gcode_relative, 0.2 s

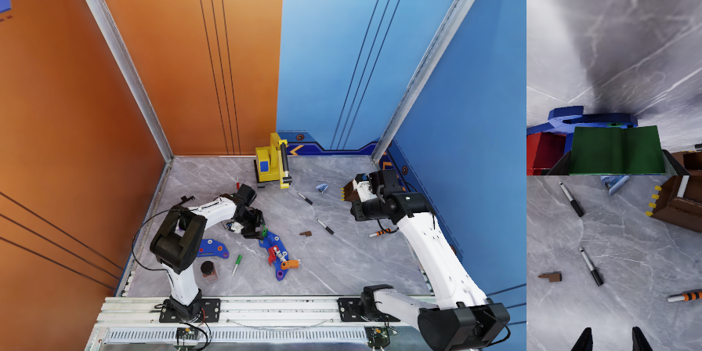R 267 -274 219, 47 6 -88, 14 -99 0, 30. L 279 61 43, -5 -55 -83, 99 -11 2, 64. Camera -128 55 874, 65 0 -76, 0 -100 0

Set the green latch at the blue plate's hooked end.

T1 G91 G1 X0.0 Y0.0 Z0.0 A0.0 B0.0 C0.0 S30.8
T2 G91 G1 X-0.8 Y-0.1 Z-2.2 A0.0 B0.0 C0.0 S23.5
